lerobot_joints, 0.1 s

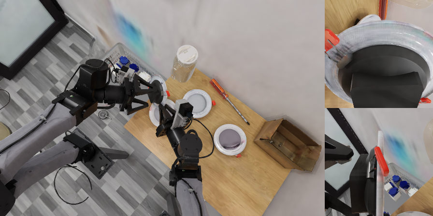R joints 38 98 35 52 -25 20, 300 104 135, 43 89 -18, 77 -46 -44, 9. L joints 11 60 28 -5 50 -76, 292 161 148, 65 -65 -40, 47 -8 88, 86. Camera 174 -1 715, 20 17 -96, 65 -76 0
{"right_j1.pos": 38.3, "right_j2.pos": 97.9, "right_j3.pos": 34.8, "right_j4.pos": 51.8, "right_j5.pos": -25.4, "right_j6.pos": 20.2, "right_grip.pos": 10, "left_j1.pos": 11.0, "left_j2.pos": 60.1, "left_j3.pos": 28.0, "left_j4.pos": -4.6, "left_j5.pos": 50.4, "left_j6.pos": -75.7, "left_grip.pos": 94}

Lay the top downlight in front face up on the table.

{"right_j1.pos": 37.8, "right_j2.pos": 97.0, "right_j3.pos": 35.4, "right_j4.pos": 50.0, "right_j5.pos": -25.5, "right_j6.pos": 17.7, "right_grip.pos": 0, "left_j1.pos": 12.7, "left_j2.pos": 58.3, "left_j3.pos": 29.1, "left_j4.pos": -5.2, "left_j5.pos": 52.8, "left_j6.pos": -73.5, "left_grip.pos": 94}
